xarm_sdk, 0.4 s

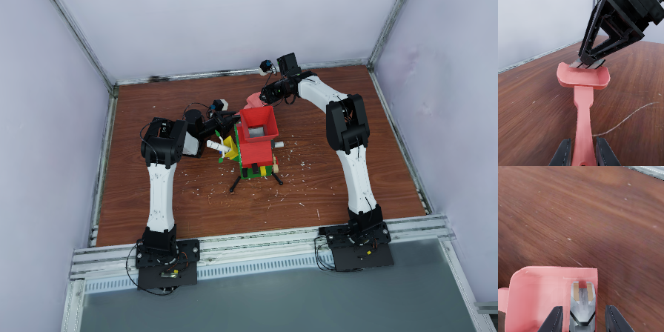R 555 -71 69, 45 47 -76, 54 -82 -19, 32. L 489 57 42, 50 -86 -13, -86 -51 2, 18. Camera -199 45 936, 46 -2 -89, -9 -100 -2
right.set_servo_cartesian([554.7, -70.8, 69.0, -166.2, -38.6, 24.9])
right.set_gripper_position(306)
left.set_servo_cartesian([488.6, 56.6, 41.5, 169.9, -82.7, -49.5])
left.set_gripper_position(178)

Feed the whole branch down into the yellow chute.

right.set_servo_cartesian([547.4, -66.8, 61.5, -164.0, -36.4, 23.7])
right.set_gripper_position(294)
left.set_servo_cartesian([488.7, 56.7, 41.5, 169.7, -82.7, -49.3])
left.set_gripper_position(0)
